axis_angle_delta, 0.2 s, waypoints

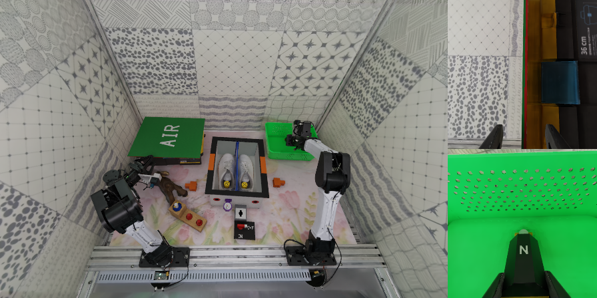R 600 -352 79, 71 -5 -70, -8 -100 -1, 37. L 371 403 183, 85 -53 1, 1 0 -100, 41. Camera -132 80 886, 63 -2 -77, -1 -100 2

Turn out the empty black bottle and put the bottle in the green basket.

right position: -0.1 -0.1 0.0; rotation: 0.00 0.98 -0.19 0.5; gripper: 6.0
left position: 1.7 -0.3 0.0; rotation: 0.04 -0.04 1.00 0.9; gripper: 5.1
